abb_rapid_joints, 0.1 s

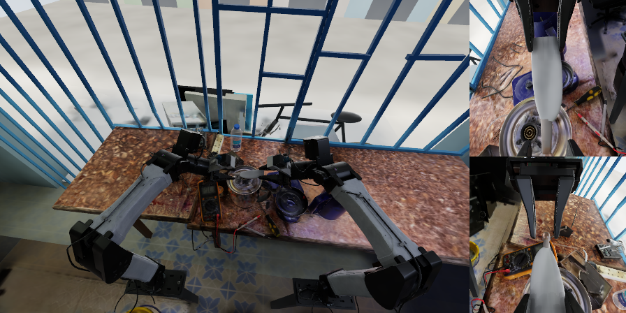R joints 20 83 83 -41 -54 -55, 291 -54 340, 13 91 -38, 95 -1 30, 29. L joints -22 85 85 -45 49 58, 297 51 318, 14 -87 -47, -95 1 -30, 30. Camera -83 30 858, 65 2 -76, 6 -100 2
T_ROB_R: MoveAbsJ [20.4,82.9,83.0,-41.4,-54.3,-54.9], vmax, fine, tool0;
T_ROB_R: g_MoveTo 28.9;
T_ROB_L: MoveAbsJ [-22.1,85.4,84.7,-45.5,49.1,57.8], vmax, fine, tool0;
T_ROB_L: g_MoveTo 29.5;

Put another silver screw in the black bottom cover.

T_ROB_R: MoveAbsJ [15.5,81.4,85.3,-52.9,-52.1,-61.1], vmax, fine, tool0;
T_ROB_R: g_MoveTo 0.0;
T_ROB_L: MoveAbsJ [-15.9,83.8,86.6,-54.8,52.1,63.3], vmax, fine, tool0;
T_ROB_L: g_MoveTo 30.5;
